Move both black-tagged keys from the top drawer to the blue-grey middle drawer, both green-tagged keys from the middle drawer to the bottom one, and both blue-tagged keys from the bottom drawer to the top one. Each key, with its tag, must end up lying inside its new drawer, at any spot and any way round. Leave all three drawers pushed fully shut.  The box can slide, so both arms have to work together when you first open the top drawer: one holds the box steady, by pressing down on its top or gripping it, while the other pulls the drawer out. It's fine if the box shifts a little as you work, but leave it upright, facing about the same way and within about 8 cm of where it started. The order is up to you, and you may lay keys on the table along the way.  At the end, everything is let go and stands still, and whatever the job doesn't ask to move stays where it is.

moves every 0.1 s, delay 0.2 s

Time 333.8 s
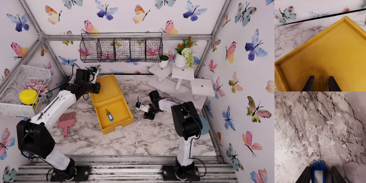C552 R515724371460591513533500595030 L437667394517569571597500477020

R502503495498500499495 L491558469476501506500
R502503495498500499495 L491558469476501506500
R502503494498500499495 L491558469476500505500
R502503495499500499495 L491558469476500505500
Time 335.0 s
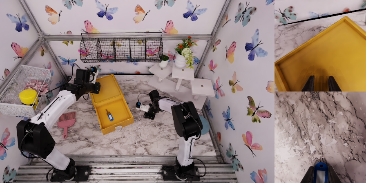C552 R515721370461591511533502594021 L437667394517569571597500477020

R505420494499517499500 L491558469476500505500
R506427489496519497500 L491558469476500505500
R506431485494520496500 L491558469476501506500
R505431485495521496500 L491558469476501506500
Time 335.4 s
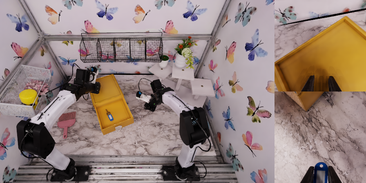C552 R515699374459589520541499591021 L437667394517569571597500477020

R506429485495522497500 L491558469476501506500
R495436480496525497500 L491558469476500505500
R484444476496527498500 L491558469476500505500
R473468472495526498500 L491558469476501506500
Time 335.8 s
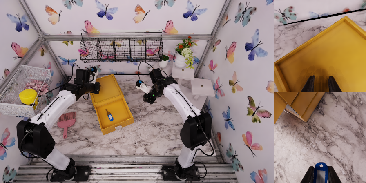C552 R514674374463589526559500581021 L437667394517569571597500477020

R470486474495525498500 L491558469476501506500
R470500479496525498500 L491558469476501506500
R483503489498520497500 L491558469476500505500
R481501494500520498500 L491558469476500505500
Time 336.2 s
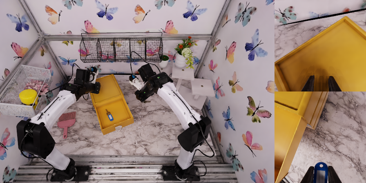C552 R502662366467590530572503569021 L437667394517569571597500477020

R477497495502520499500 L491558469476501506500
R468496492503521500500 L491558469476501506500
R476496493503516500500 L491558469476501506500
R478497494503518499500 L491558469476500505500
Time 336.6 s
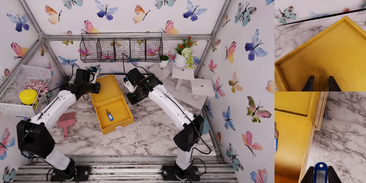C552 R493663362472591532581505558021 L437667394517569571597500477020

R477497495503520499500 L491558469476500505500
R469496493504521499500 L491558469476501506500
R477498492503516499500 L491558469476501506500
R483509493502516498500 L491558469476501506500
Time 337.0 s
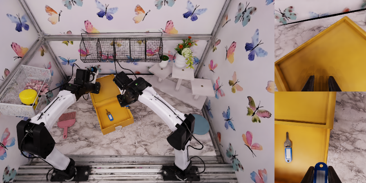C552 R481663359475590535588506547021 L437667394517569571597500477020

R487517495502517497500 L491558469476500505500
R483521496503517496500 L491558469476500505500
R485525496503512496500 L491558469476501506500
R494524499503509497500 L491558469476501506500
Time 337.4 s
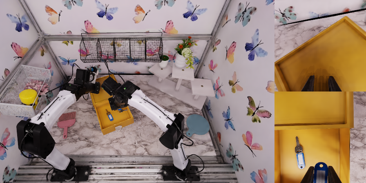C552 R473667356480591537593506537021 L437667394517569571597500477020

R502519504504507498500 L491558469476501506500
R504515507505506498500 L491558469476500505500
R502507508506505500500 L491558469476500505500
R501500508507504501500 L491558469476501506500
